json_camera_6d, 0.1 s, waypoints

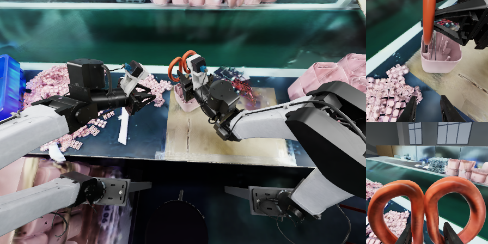R 5 -172 501, -53 -78 34, 85 -51 16, 40. L -111 -94 503, 71 -23 67, 56 76 -33, 32. Camera 565, -3 -37 -93
{"right": {"position": [0.005, -0.172, 0.501], "rotation": [-0.046, -0.370, -0.928, 0.845, -0.510, 0.162], "gripper": 0.040}, "left": {"position": [-0.111, -0.094, 0.503], "rotation": [0.432, -0.609, -0.665, 0.562, 0.759, -0.329], "gripper": 0.032}}

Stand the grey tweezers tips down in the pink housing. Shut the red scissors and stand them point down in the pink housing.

{"right": {"position": [0.019, -0.173, 0.483], "rotation": [-0.011, -0.320, -0.947, 0.846, -0.508, 0.162], "gripper": 0.039}, "left": {"position": [-0.112, -0.094, 0.503], "rotation": [0.435, -0.605, -0.666, 0.560, 0.761, -0.326], "gripper": 0.032}}
